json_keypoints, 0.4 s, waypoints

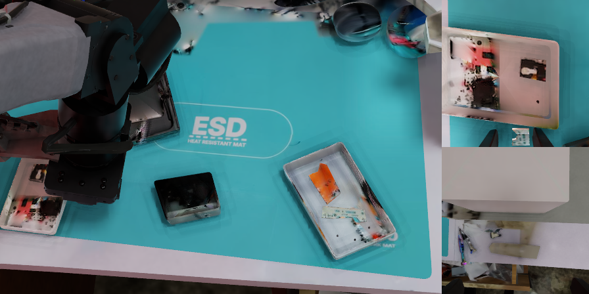R 276 -355 316, 46 2 -89, 0 -100 -2, 92. L 311 226 15, -1 29 -96, 100 -3 -2, 31. Camera -2 -6 703, 45 12 -88, 6 -99 -11
{"right": {"points": [220.2, -357.6, 422.4, 275.8, -299.2, 317.3, 275.7, -411.1, 314.7]}, "left": {"points": [312.5, 191.5, 129.4, 336.7, 225.5, 14.1, 285.5, 226.9, 15.1]}}

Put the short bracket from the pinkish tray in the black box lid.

{"right": {"points": [220.2, -357.6, 422.5, 275.7, -299.2, 317.5, 275.7, -411.1, 314.9]}, "left": {"points": [312.5, 191.5, 129.4, 322.3, 225.9, 14.3, 299.9, 226.5, 14.8]}}
